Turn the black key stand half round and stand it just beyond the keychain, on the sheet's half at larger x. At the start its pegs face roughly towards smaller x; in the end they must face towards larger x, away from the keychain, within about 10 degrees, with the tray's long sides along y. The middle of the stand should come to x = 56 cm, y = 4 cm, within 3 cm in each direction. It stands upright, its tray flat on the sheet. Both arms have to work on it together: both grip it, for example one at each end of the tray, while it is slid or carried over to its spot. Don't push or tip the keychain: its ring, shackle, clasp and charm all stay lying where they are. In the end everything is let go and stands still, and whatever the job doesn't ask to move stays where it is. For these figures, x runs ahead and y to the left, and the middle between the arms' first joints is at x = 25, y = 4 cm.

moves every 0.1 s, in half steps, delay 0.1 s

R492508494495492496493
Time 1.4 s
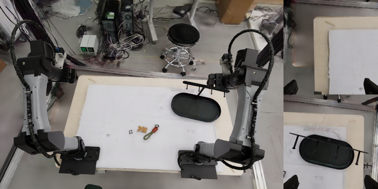C560 R590659355501588548600498501093 L415661362504589546600498495093

R482518487492484494493
R469538472482468487489
R454554461475456482492
R443570447470440475488
R441580442465432470492
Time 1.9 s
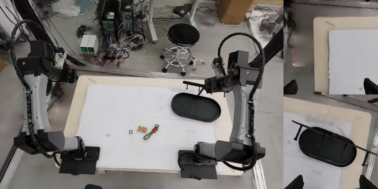C560 R584666353499592540598494517078 L415661362504589546600498495093

R446592441464428468489
R452598447462426467492
R460606453463426465488
R462608462465424466492
R468618474465424466492
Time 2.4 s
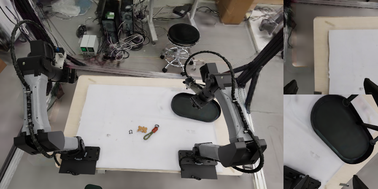C560 R572686342503599515576488564059 L415661362504589546600498495093

R472626480464424468495
R479620488467430471500
R484608492473436474500
R489580499483450481500
R493560501487462485500
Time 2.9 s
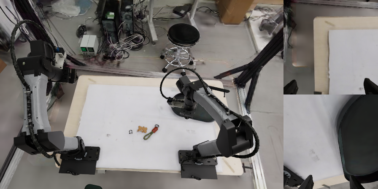C560 R566711337518598496538497592053 L415661362504589546600498495093

R499530502493478492500
R503514499494486493500
R505506494495492496500
R506504487494496495500
R507504486491496496500
